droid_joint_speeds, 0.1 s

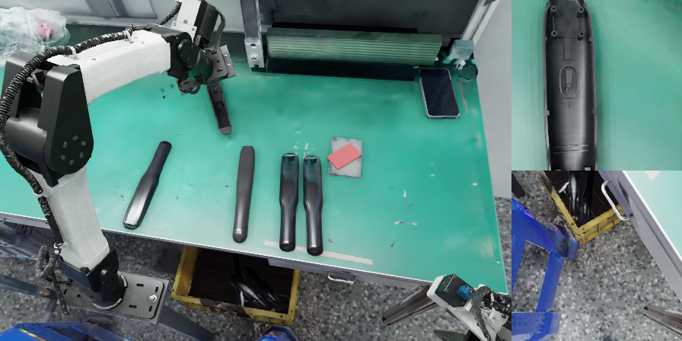R joints 102 28 27 -63 22 36, 35 -219 109, 29 49 -82, 87 -50 1, 36. L joints -15 113 86 -31 -12 -37, 488 272 120, 56 7 -82, 38 -91 18, 81. Camera -83 -2 717, 48 17 -86, 19 -98 -9

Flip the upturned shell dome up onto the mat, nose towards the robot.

[0.00, 0.00, 0.00, 0.00, 0.00, 0.00, 0.62, -0.02, 0.01, 0.02, -0.02, -0.02, -0.02, 0.14]
